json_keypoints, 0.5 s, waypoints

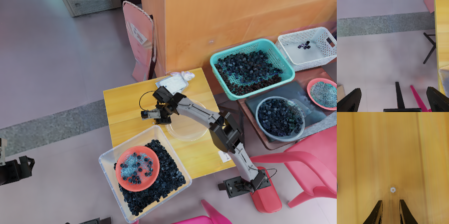R 409 -61 -1, 2 48 -88, 100 -6 -1, 25. L 275 445 272, 45 0 -89, -1 -100 0, 92. Camera 51 -28 966, 37 -10 -92, -26 -96 0
{"right": {"points": [406.1, -117.8, 104.3, 386.2, -59.3, -1.1, 431.4, -62.0, -1.3]}, "left": {"points": [220.9, 444.7, 379.5, 274.0, 388.5, 271.9, 275.3, 500.7, 272.5]}}

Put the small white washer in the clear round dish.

{"right": {"points": [409.6, -104.8, 86.6, 387.3, -46.7, -18.6, 433.3, -46.5, -18.2]}, "left": {"points": [220.8, 444.7, 379.4, 274.0, 388.5, 271.9, 275.2, 500.7, 272.5]}}
